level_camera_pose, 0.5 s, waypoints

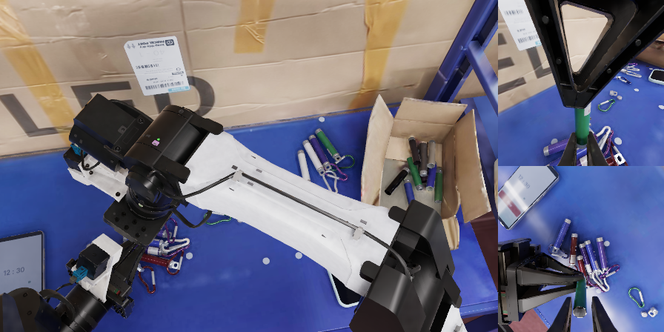R -153 613 246, -34 94 4, 47 13 87, 21. L -164 671 232, 53 13 84, 83 11 -55, 12. Camera 748, 0 88 48, 100 0 0
R462653311466594504547513587021 L459668308553513584583511445012

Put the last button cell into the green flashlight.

R472644313469595507553511584021 L458670308551516585584514447000
